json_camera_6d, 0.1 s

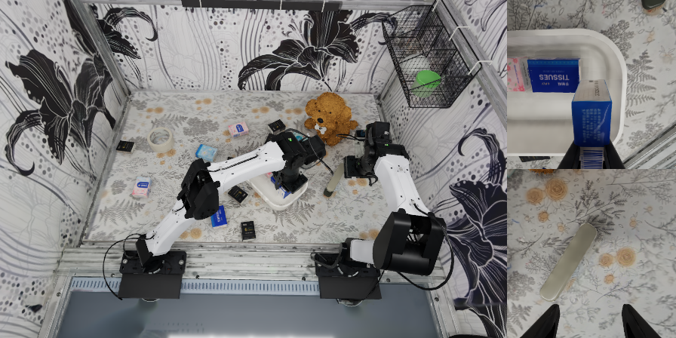R 337 7 930, 4 17 98, 100 0 -5, 57. L 113 54 918, 9 43 90, 64 67 -38, 19. Camera 940, 1 -50 -86
{"right": {"position": [0.337, 0.007, 0.930], "rotation": [0.006, -0.985, 0.175, 0.999, -0.002, -0.045], "gripper": 0.057}, "left": {"position": [0.113, 0.054, 0.918], "rotation": [0.765, -0.609, 0.211, 0.638, 0.670, -0.381], "gripper": 0.019}}

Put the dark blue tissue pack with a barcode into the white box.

{"right": {"position": [0.337, 0.007, 0.930], "rotation": [0.005, -0.985, 0.175, 0.999, -0.003, -0.045], "gripper": 0.057}, "left": {"position": [0.118, 0.076, 0.962], "rotation": [0.772, -0.596, 0.221, 0.630, 0.675, -0.384], "gripper": 0.008}}
